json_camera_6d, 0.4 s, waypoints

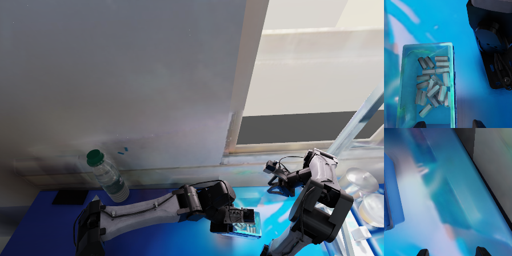R 334 251 793, -58 47 67, 40 -54 74, 38. L 145 329 647, 65 56 52, -17 77 -62, 38. Camera 892, -2 -70 -71
{"right": {"position": [0.334, 0.251, 0.793], "rotation": [-0.710, -0.694, -0.122, 0.404, -0.543, 0.736], "gripper": 0.038}, "left": {"position": [0.145, 0.329, 0.647], "rotation": [0.740, -0.317, -0.593, -0.166, 0.768, -0.618], "gripper": 0.038}}

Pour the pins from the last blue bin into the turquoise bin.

{"done": true}
